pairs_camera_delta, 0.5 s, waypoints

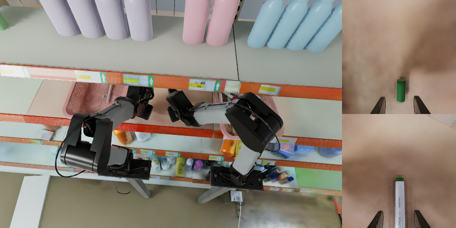R 23 -25 932, -20 -17 96, 92 -38 13, 39. L -126 -19 921, 9 3 100, 92 38 -9, 36. Camera 844, 1 -48 -88

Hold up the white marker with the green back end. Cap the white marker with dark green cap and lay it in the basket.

R: position x=-3 y=+3 z=+26 rotation rx=-1.1 ry=+0.9 rz=-0.1 grip=+1 | L: position x=-2 y=+20 z=+27 rotation rx=-2.5 ry=+0.3 rz=+1.5 grip=+1
